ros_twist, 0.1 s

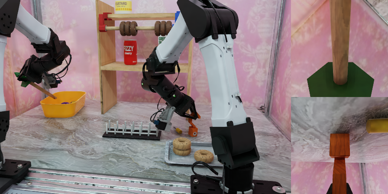R 328 -219 78, 37 -62 -69, 87 49 3, 13. L 371 453 190, 16 90 -41, -75 -16 -65, 20. Camera -508 -185 358, 96 15 -25, 16 -99 0

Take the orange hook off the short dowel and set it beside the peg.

right_twist: {linear: {x: 0.001, y: -0.005, z: 0.005}, angular: {x: 0.06, y: -0.06, z: 0.02}}
right_gripper: {position: 0.000}
left_twist: {linear: {x: 0.000, y: 0.000, z: 0.000}, angular: {x: 0.00, y: 0.00, z: 0.00}}
left_gripper: {position: 0.008}
